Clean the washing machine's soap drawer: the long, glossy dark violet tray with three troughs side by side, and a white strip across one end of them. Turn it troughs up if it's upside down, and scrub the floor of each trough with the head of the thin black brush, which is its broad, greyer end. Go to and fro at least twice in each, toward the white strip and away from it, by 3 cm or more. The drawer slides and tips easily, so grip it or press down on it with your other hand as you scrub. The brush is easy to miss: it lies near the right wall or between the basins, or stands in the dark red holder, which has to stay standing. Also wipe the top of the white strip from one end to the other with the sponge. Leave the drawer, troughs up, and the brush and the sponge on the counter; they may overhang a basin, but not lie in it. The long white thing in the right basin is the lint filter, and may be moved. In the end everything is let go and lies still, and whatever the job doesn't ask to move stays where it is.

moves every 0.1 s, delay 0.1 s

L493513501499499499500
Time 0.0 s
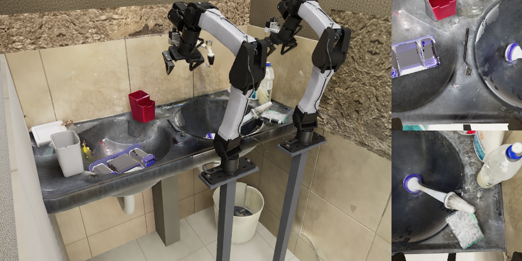C529 R584589579476588541588501548092 L482588520474587542587502550092

L486526503498497499500
L480536504498496499500
L476536505499496500500
L473534507500496501500
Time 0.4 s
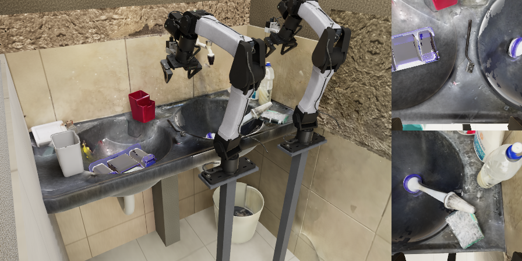C529 R584589579476588541588501548092 L479599520477590537585501553092

L472533508501496502500
L471534508500496502500
L471535508500496502500
L471534508500496502500
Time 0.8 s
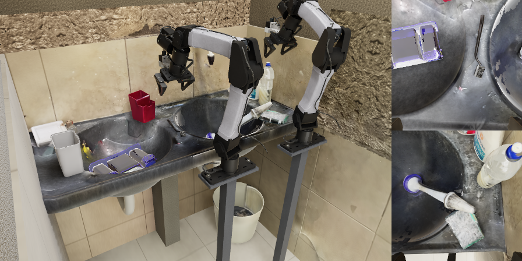C529 R584589579476588541588501548092 L472612521477591534583500556092

L471535507500496502500
L470535507499496502500
L471535506499496502500
L471536506499496501500
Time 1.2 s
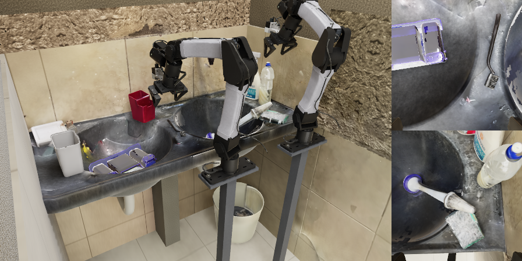C529 R584589579476588541588501548092 L466624523477592531580500559092

L472537505499496501500
L472537505499495501500
L473538504499496502478
L474539504499495502478
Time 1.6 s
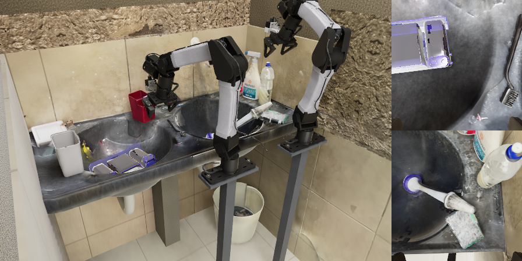C529 R584589579476588541588501548092 L459637524478594528578500562082

L475539503499495501488
L477540503499495501500
L478541502499495501500
L480541501499495501500
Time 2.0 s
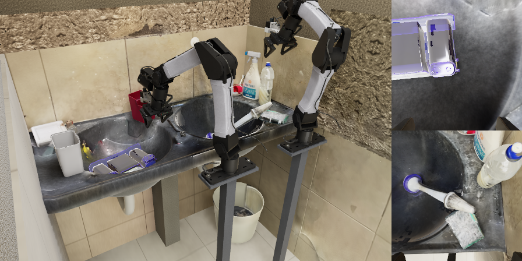C529 R584589579476588541588501548092 L453650526478594525577501564071

L479542501499495501500
L479542501499495501500
L481540500499495501500
L485529499500495501500
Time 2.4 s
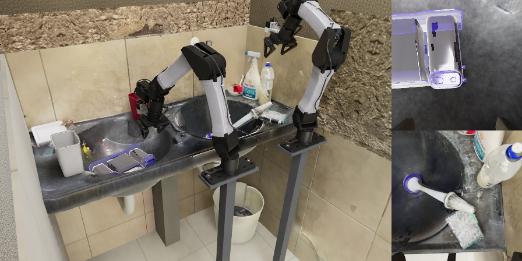C529 R584589579476588541588501548092 L449664527479595523575501566071

L487524499500496501500
L488521499500496501500
L489522498499496501500
L491521497499496500500
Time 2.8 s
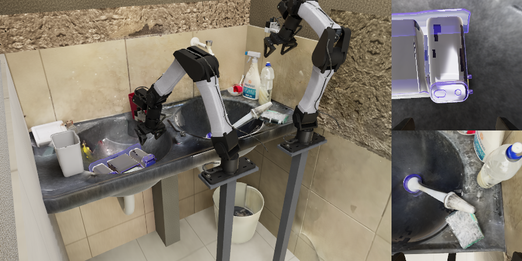C529 R584589579476588541588501548092 L446671527478595522574502567071

L491516497499496500500
L492514496499496500500
L493512496499496500500
L492512497499497500500
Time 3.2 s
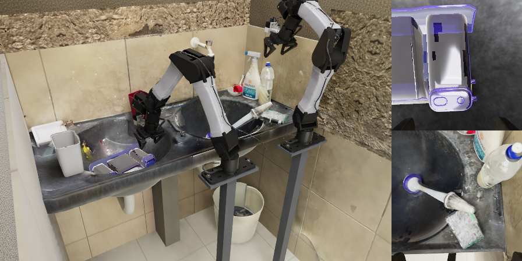C529 R584589579476588541588501548092 L445675527478595522574502568071

L492512497499497500500
L492511497499497500500
L493507498499497500500
L492503498500497501500
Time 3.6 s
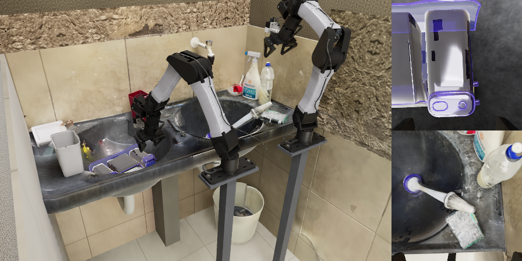C529 R584589579476588541588501548092 L445678527478595521573502568071

L493501498500497501500
L493501498
L494502498
L494502497
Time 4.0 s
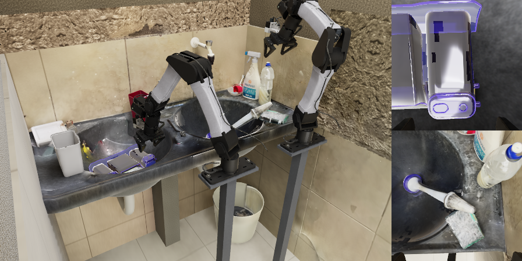C529 R584589579476588541588501548092 L444678527478595521573502568071

L495501498
L496500499
L497499501
hold
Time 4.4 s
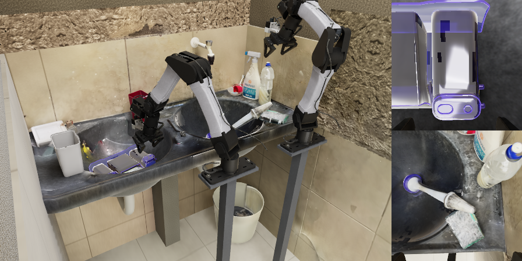C529 R584589579476588541588501548092 L443678527477595520571503570071

hold
hold
hold
L494510507
L488519515499500501500
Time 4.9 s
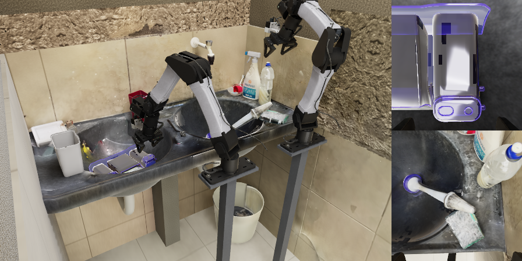C529 R584589579476588541588501548092 L442679527477595520571503570071

L489518514
L492518512
L494516510
L494513511
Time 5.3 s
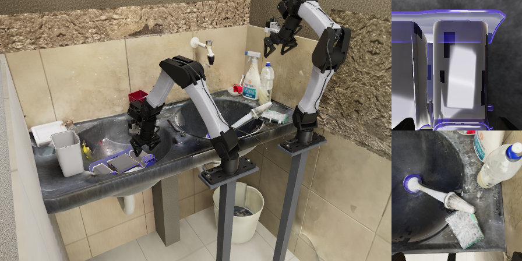C529 R584589579476588541588501548092 L438686529477596518570503571071

L496514509
L498513508
L497512509
L498510508
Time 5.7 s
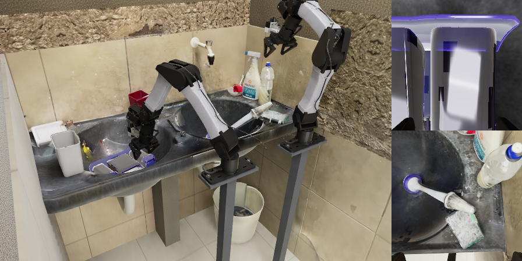C529 R584589579476588541588501548092 L437691530476595518570504571071

L500510507
L500513506500502501500
L501515506
L501518506499502500500
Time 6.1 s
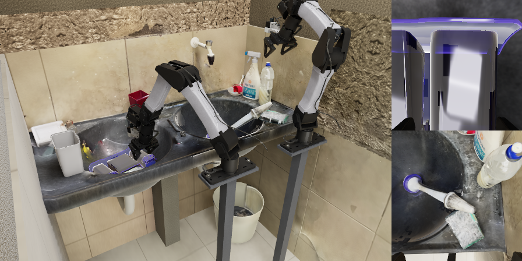C529 R584589579476588541588501548092 L437691530476595518570504572071

L501520505
L502520505
L502519506501503499500
L505516502500503498500
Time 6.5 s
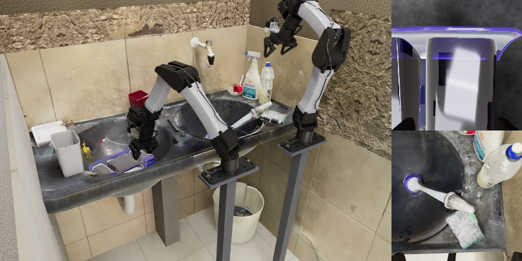C529 R584589579476588541588501548092 L437695532477596517570504572070

L503505502
L501501502
L501501502
L501501502
L501501502
L501501502
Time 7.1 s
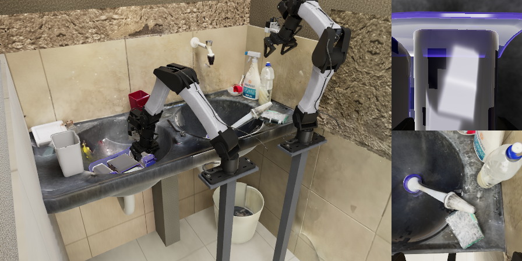C529 R584589579476588541588501548092 L437696532478596517570504571070

L501501502
hold
hold
hold
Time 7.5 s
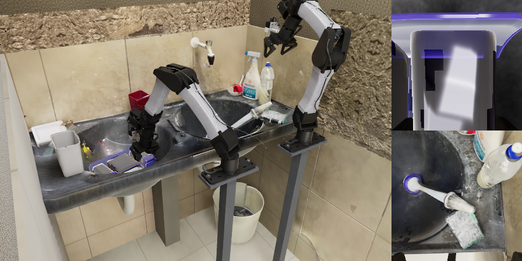C529 R584589579476588541588501548092 L437696532478596518571504570070

L500500500500500500460
L500500500500500500460
L500500499500500500460
L500500499500500500460
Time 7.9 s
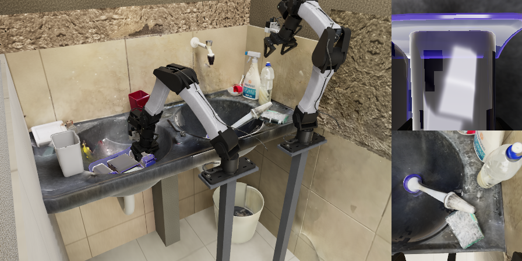C529 R584589579476588541588501548092 L437696532478596518571504570063

L500500500500500500460
L501486499
L501472497
L501457494
L502443493
L499445496
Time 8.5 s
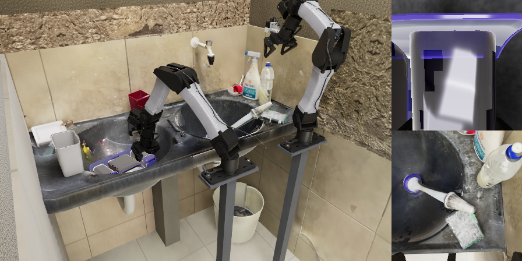C529 R584589579476588541588501548092 L439693531480597516572503570063

L498441495502500503490
L501442491
L504446488
L504441487
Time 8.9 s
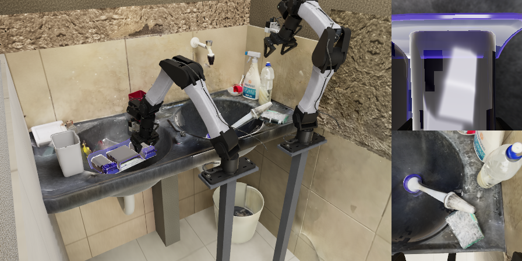C529 R584589579476588541588501548092 L439681530479596516572504569063

L505438487
L506442488502499501490
L509440492504499499490
L511438495506499498490
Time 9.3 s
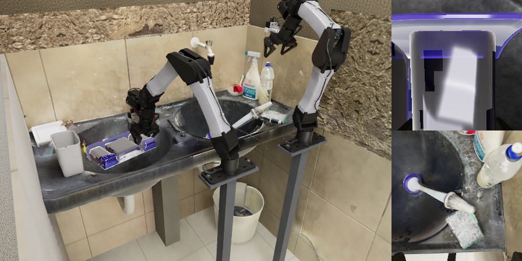C529 R584589579476588541588501548092 L440669527479596516572504569063

L512439498507499498490
R491505501496500504460 L515437502509498497490
R482511502493501508460 L519436504511498495490
R473515502490501512477 L524436506513497493490
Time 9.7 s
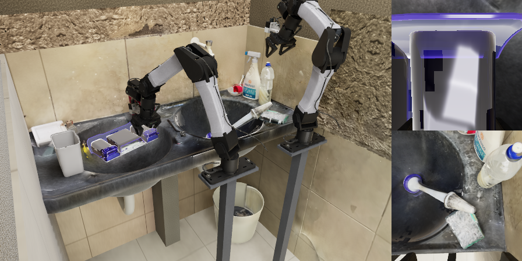C529 R584590580475589539588503548053 L444657528483596521573497569063

R468518502488501515500 L527435507514496492490
R465517503488501516500 L528435508514496491490
R465516503488502517500 L529435509514496491490
R472510502492502513500 L524448507512497494490
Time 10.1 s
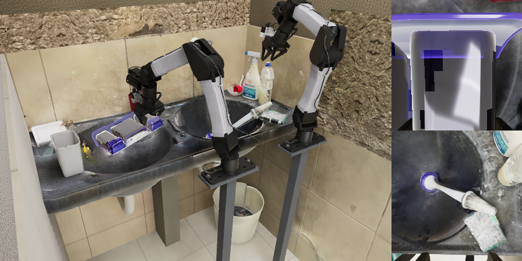C529 R576596580466589529587519545050 L449644531491595531571485569063

R472510502492502513500 L526449506512497493490
R470510502491501514500 L529446506512497492490
R466515503489501516500 L530439509514497491490
R473512502491501513500 L525445507512497494490
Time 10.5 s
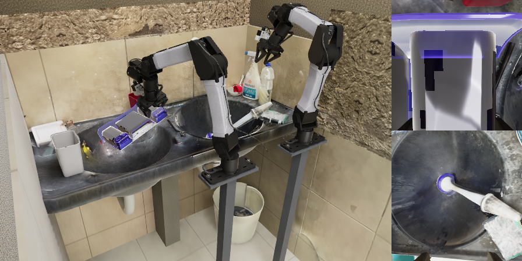C529 R569599581457587522585532542050 L454635533497593538567474569063

R473511502491501513500 L528444507513497494490
R470509502491501515500 L532444508513498493490
R466513501489501516500 L535439510514498491490
R472511501490500513500 L530446508513499494490
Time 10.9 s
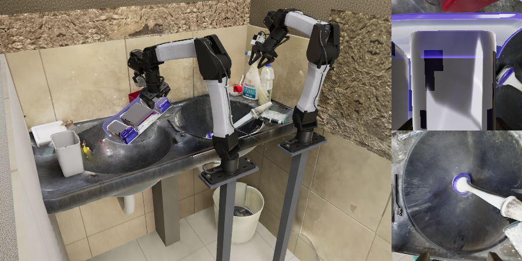C529 R562603582448584515582544537050 L459625535502589545564464568063

R473510500490501513500 L531444508513499493490
R471510500490501515500 L534444507514498492490
R468513498488501516500 L538438509515498491490
R474510499491500513500 L533446506513499493490
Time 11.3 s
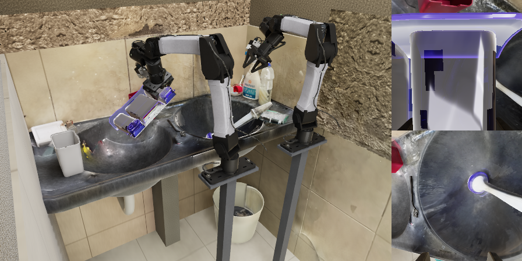C529 R556608582439579509577556531050 L463616539506585553560455566063

R473509499490500514500 L535444506514499492490
R472509499490500515500 L536443507514499491490
R469512497488500516500 L539440508515499490490
R466516495486500518500 L543437512517499488490
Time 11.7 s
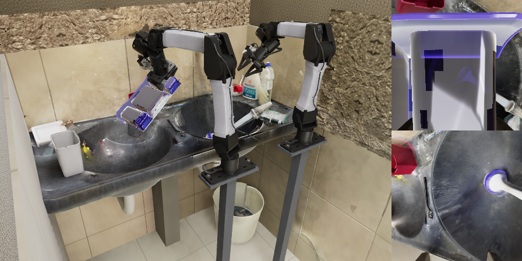C529 R549612582431573503571566524050 L468606542511580560556446563063

R464516495484501521500 L546437514518499486490
R470511496487501518500 L541448510516499487490
R469510495487501519500 L541455513516499485490
R466510494486500522500 L541459517517498482490
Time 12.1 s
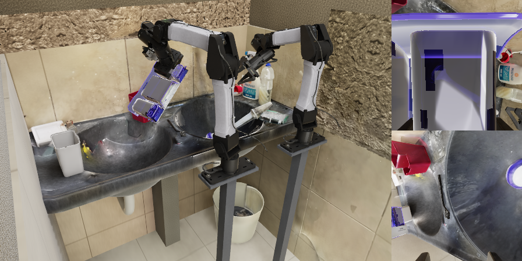C529 R542619581422562496561578513050 L476596547518571568548433558063

R464515490484500524500 L543468525518498479490
R464517489482500525500 L543477531518498477490
R465513490483500526500 L538485534518498476490
R465508492484500527500 L533487536519498476490
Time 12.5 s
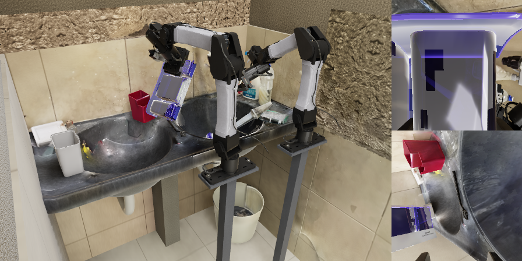C529 R533629576412545488546588495050 L486598556529561574530421553063

R473498496490500522500 L524480526517498483490
R475495496491499521500 L523475525518499485490
R477492497493499520500 L522471524519499486490
R478498494492499519500 L524475523518500486490
